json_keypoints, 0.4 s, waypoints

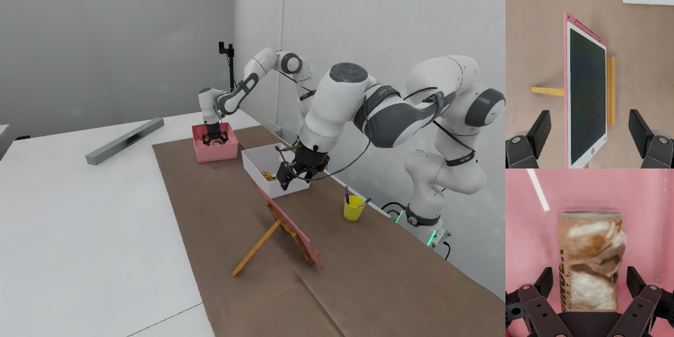R 596 -473 33, -10 3 -99, -95 31 11, 82. L 630 343 304, 3 -32 -95, -100 -2 -3, 79. Camera 1005 826 727, -38 -76 -53, -90 44 0
{"right": {"points": [608.3, -477.0, 152.3, 644.2, -488.8, 27.6, 547.9, -457.5, 38.4]}, "left": {"points": [626.2, 381.7, 417.8, 580.5, 342.2, 302.8, 679.7, 344.4, 305.5]}}

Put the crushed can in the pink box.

{"right": {"points": [613.3, -478.9, 211.5, 652.0, -491.6, 86.5, 550.2, -458.5, 98.0]}, "left": {"points": [626.1, 381.7, 418.0, 580.2, 342.3, 303.0, 679.8, 344.5, 305.7]}}
